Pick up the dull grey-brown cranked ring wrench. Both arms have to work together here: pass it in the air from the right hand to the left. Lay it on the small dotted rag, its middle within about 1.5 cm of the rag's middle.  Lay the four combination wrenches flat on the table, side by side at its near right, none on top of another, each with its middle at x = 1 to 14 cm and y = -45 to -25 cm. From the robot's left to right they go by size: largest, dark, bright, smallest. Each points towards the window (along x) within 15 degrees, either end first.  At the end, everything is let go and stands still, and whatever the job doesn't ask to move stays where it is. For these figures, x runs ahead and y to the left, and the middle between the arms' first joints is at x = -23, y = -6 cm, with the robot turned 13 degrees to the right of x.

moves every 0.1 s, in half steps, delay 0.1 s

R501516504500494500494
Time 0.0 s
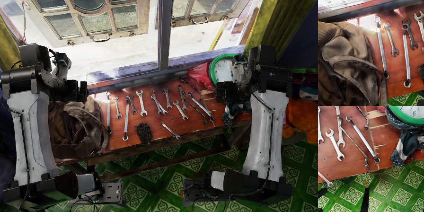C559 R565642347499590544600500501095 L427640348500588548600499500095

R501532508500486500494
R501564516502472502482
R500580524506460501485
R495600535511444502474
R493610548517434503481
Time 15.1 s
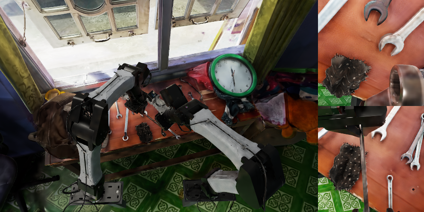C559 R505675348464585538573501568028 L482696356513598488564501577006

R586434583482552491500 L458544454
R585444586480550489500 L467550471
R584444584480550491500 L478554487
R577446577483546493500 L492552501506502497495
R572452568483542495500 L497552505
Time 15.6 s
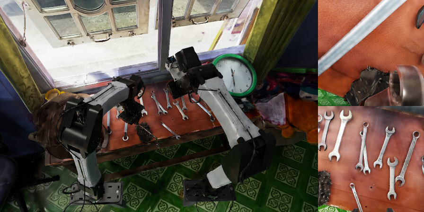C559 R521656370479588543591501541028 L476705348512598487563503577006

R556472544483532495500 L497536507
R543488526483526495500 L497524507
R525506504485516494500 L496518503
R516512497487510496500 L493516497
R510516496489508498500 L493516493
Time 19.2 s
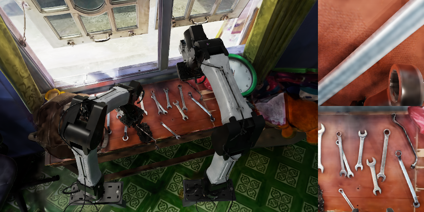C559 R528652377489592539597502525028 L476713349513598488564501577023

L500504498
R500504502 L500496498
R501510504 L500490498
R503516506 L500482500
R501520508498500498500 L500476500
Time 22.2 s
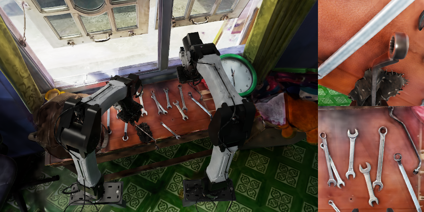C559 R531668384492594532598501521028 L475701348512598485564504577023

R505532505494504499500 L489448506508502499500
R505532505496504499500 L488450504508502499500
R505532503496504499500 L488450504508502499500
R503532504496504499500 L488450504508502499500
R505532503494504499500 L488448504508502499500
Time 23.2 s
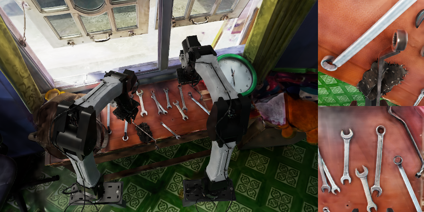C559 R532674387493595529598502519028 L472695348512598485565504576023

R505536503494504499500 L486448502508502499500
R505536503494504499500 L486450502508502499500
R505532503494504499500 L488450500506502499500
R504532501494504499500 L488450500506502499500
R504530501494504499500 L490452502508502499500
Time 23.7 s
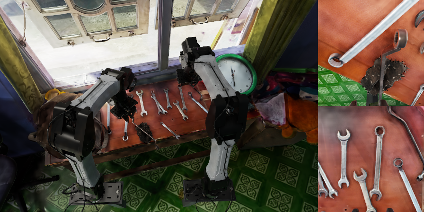C559 R532678388494596527598502518028 L470691348513598485565503576023

R504528501496504499505 L488454500508504499500
R504526501496504499505 L488454498508504499500
R504528501496504499500 L486450500508502499500
R504532501494504499500 L486450500508502501500
R506534501494504499500 L486450500508502501500
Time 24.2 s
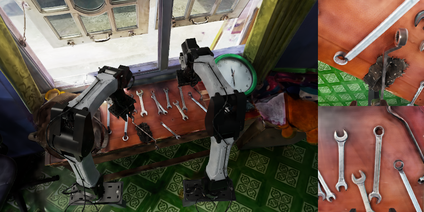C559 R532681390494596526598502517032 L468688348513598485566503575023

R506534501494504499500 L486450498508504501500
R507532503494504499500 L486450498508502499500
R504532501494504499500 L486450498508502499500
R502532502494504499500 L486450498508502499500
R503530504496504499500 L485450496506504499500
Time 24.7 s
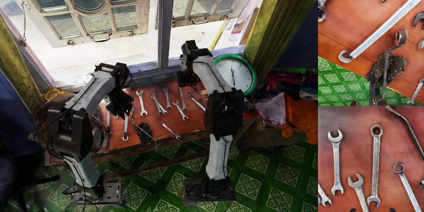C559 R533685391495597523599502516032 L466685348512598485566503575023

R503526504496504499500 L485450496506504499500
R505526505496504499500 L485452496506502499500
R505528505496504499500 L485452494506502499500
R505526505496504499500 L487452494508502501500
R505522507 L487452494508504501500
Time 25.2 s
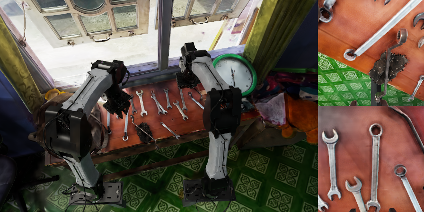C559 R534690391495598521599502515032 L464682348512598484567504574023

R505520507498504498500 L487450494508504499500
R504520510 L485450496508502499500
R503516508 L487456496508502499500
R503514506 L489458494508502499500
R503516506500504500500 L489458494506502499500
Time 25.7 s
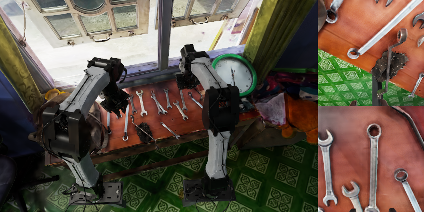C559 R534693393496598520599502515032 L463679347512598484568503573023

R503520504 L489456496508502501500
R504526501 L489456496508502501500
R504532499496504499500 L489458494508502501500
R504536497494504499500 L487458494506502499500
R503538495493504497500 L487456494508502499500
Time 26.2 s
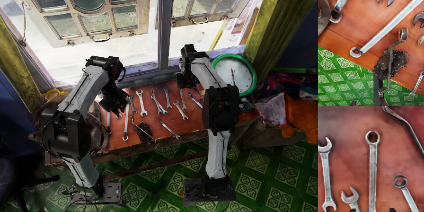C559 R534694394495598521599502514032 L462677347512598484568504573023

R505538493493504497500 L487456494508502499500
R505536493496504499500 L489458494508502499500
R505536493494502499500 L489458494508502499500
R505534493494502499500 L491460493508502501500
R503534491 L493462493508502501500
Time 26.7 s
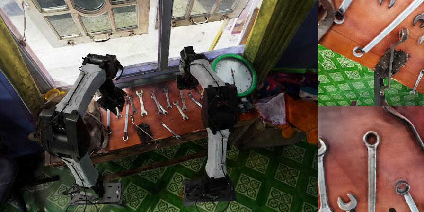C559 R534698395496598520599501513032 L460675347512598484568503573023

R503534491 L495464493508502501500
R502534489 L495466495508502499500
R502536489 L495466495508502499500
R502538489 L495466497508502499500
R502540489 L495472497508500499500
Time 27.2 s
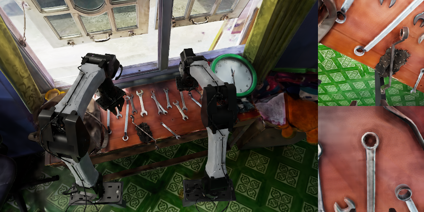C559 R535701395496598520599501513032 L460673347512598485569502572023

R502536489 L497484496
R502530489 L497496496
R502524489
R502522488 L500504502
R502522488 L500504502
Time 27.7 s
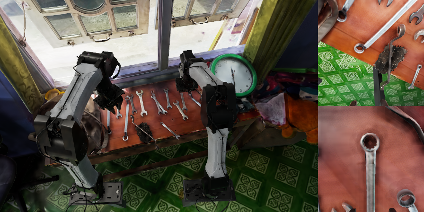C559 R535703395496598520599501513032 L460670346513598488569500573023

R502518488 L500504502
R501510494 L500504502
R501504496 L500504502
L500504502
L500504502
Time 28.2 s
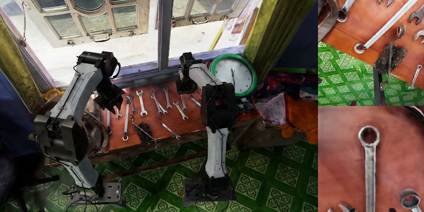C559 R535706394496598518599501512032 L460670346513598488569500573023

L500504502
L500504502
L500504502
L500504502
L500504502
L500504502
L500504502
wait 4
R498504500
R498510500
R496516501
R496518501
R494520503
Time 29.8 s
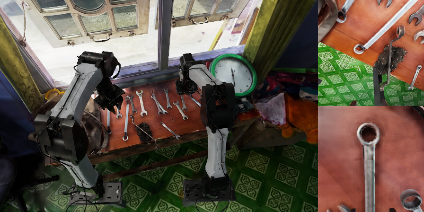C559 R535707393496598518599501512032 L460670347513598488569500573023

R494522503
R492524503
R492520503
R495520505
R497520505
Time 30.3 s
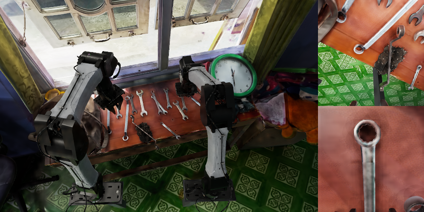C559 R535710393496598518599502512032 L460670347513598488569500573023

R497520505
R496522503
R494522503
R496520501
R496520501
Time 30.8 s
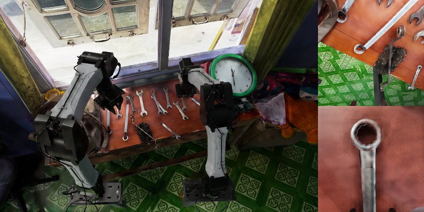C559 R535714393496598518599502512032 L460671347513598488569500573023

R496522499
R500500500
hold
R500498498
R496498499
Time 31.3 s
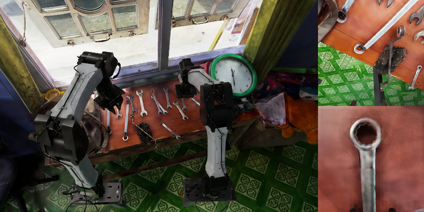C559 R535714393496598518599502512032 L460671347513598488569500573023

R496498499500500500468
R496498499500500500468
R496500499500500500488
R498500498500500500491
R498500498500500500491
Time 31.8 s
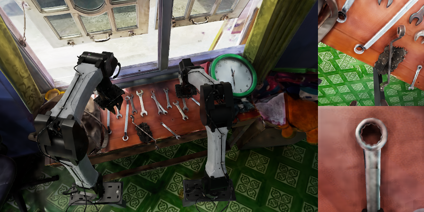C559 R535714393497598517599501511011 L460671347513598488569500573023

R500500500500500500491
R500484500
R500468500
R501434496
R501400494
R512394460504494501491
R520398424508488501491
R526430399508484501491
R527468401508482501491
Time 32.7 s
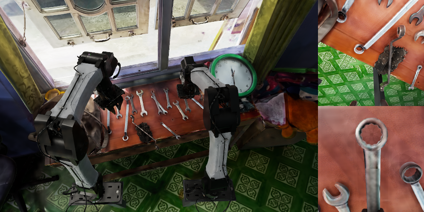C559 R538703380497599515599501514011 L460671347513598488569500573023

R519512440509486503490
R510538474511490502491
R499536508513492504491
R494524525515494506491
R493504533517494505491
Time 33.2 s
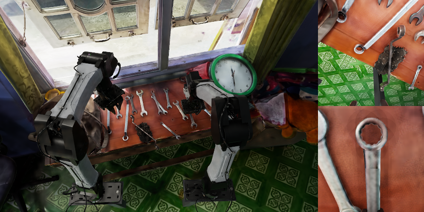C559 R541711368498599512598500518011 L460671347513598488569500573023

R494498527513494504491
R495498519509496503491
R496496513505496503491
R496496511505496503491
R495496509
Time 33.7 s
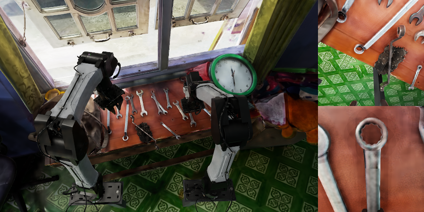C559 R541711371497599517598500519011 L460671347513598488569500573023

R497496509
R497498507
R499498504
R498498502
hold
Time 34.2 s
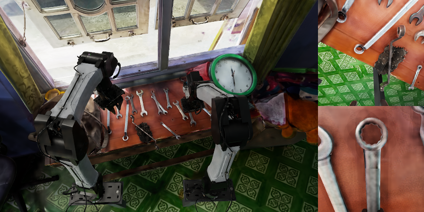C559 R541711371495598518598501520011 L460671347513598488569500573023

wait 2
R498504502
R499512504
R497518505
R497524505
R496518501
R498512498
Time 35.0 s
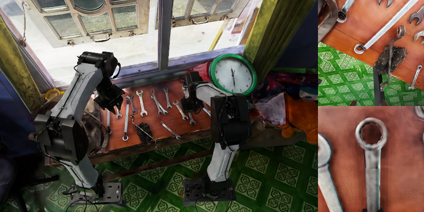C559 R540713373495598519598501520011 L460671347513598488569500573023

R499506496498500498514
R499506496498500498509
R499506494498500498507
R499506496
R499506496
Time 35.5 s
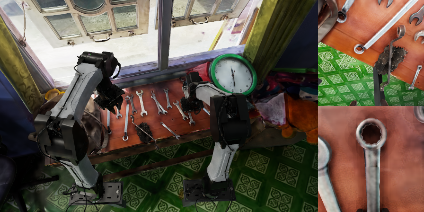C559 R540713373495598519598501520020 L460671347513598488569500573023

R501506496
R501504496
R501486496
R499468496
R492432499
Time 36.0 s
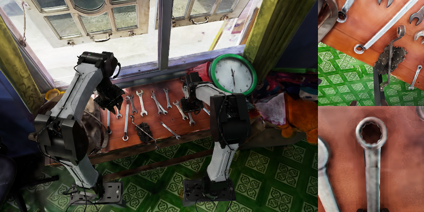C559 R540714373495598518598501520020 L460671347513598488569500573023

R483394505
R442384515504496501500
R401388516506490501500
R368416509502488502500
R355444505498488500500
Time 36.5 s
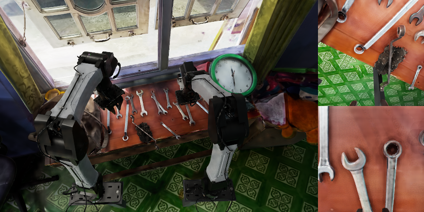C559 R527697377493598521596501527020 L460671347513598488569500573023

R371472504493492497500
R387486504491496495500
R421488500493500495500
R445482501497502496500
R475482498
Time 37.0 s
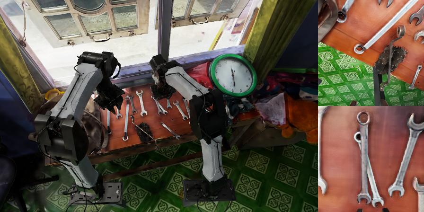C559 R503694380491598518594502534020 L460671347513598488569500573023

R493486497
R499490496
R500492498
R498490500
R496490501
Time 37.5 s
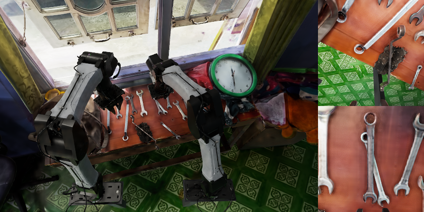C559 R503693379493598517594501533020 L460671347513598488569500573023

R496492501
R496496501
hold
hold
hold
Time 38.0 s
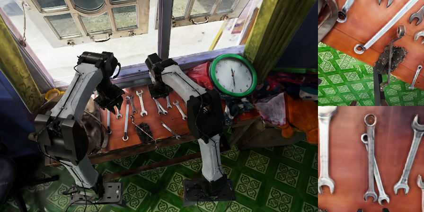C559 R502692379493598517595501532020 L460671347513598488569500573023

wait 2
R498520500
R498540500
R498572500
R498596498
R498588502
R495566507
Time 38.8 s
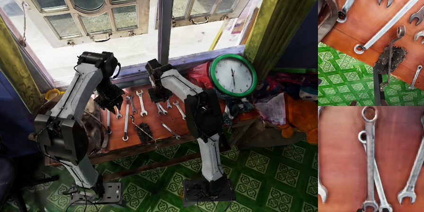C559 R503704378495599515595500532020 L460671347513598488569500573023

R494540511505502503500
R493530509507502503500
R496524503
R502522498
R502516498
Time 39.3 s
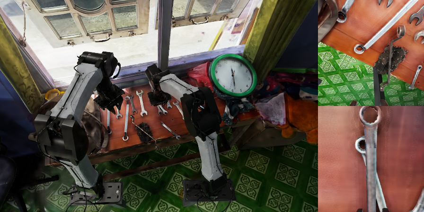C559 R501709379494598517595500532020 L460671347513598488569500573023

R504514497
R503514495
R505514493
R503512493
R502506498
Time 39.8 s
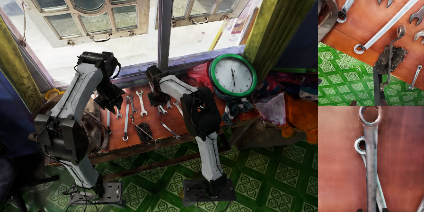C559 R502710379494598517595500532020 L460671347513598488569500573023

hold
hold
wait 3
R502506498
R502512498
R502516500
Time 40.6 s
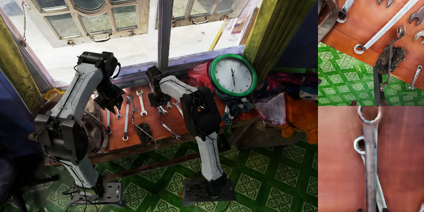C559 R502711379494598517595500532020 L460671347513598488569500573023

R500518500
R500518500
R500516500
R500500500
hold
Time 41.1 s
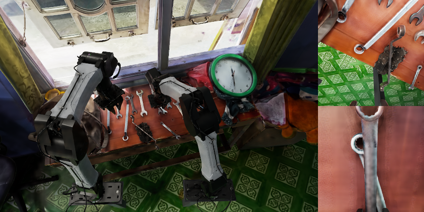C559 R502713379494598517595500532020 L460671347513598488569500573023

hold
hold
R500500500500500500481
R500500500500500500481
R500500498498500500492
R498500498498500502492
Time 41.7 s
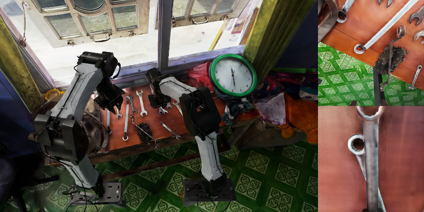C559 R502713379495598518595499531010 L460671347513598488569500573023

R498500498498500502492
R498478498
R500456498
R502412498
R502370502
R545370489505502503492
R591386471507504503492
R639428445504504501492
